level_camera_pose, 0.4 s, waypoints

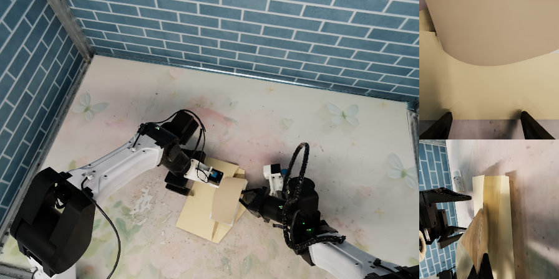R 76 725 165, -79 45 42, 42 89 -16, 1. L -41 742 212, 38 91 -15, -39 1 -92, 80. Camera 763, 0 91 42, 100 0 0
R519681291421545542542589484001 L490686303538591485461501408080

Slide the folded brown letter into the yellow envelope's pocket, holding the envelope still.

R518684291423549541545587480015 L489688302537592483462498408080
